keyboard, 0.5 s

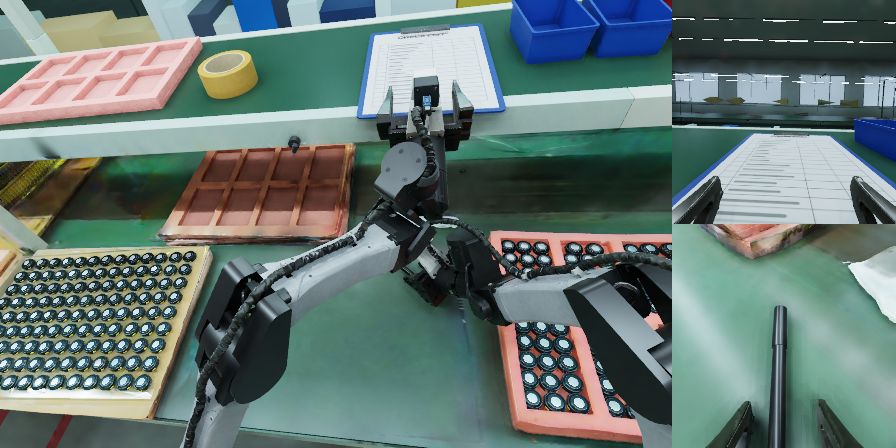R 72 692 439, -55 60 59, 73 0 68, 47. L 87 315 524, 9 -37 92, 99 -2 -11, 92. Camera 708, -11 75 65, 99 15 0

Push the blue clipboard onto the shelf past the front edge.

R> x5 L> d1 f2 w10
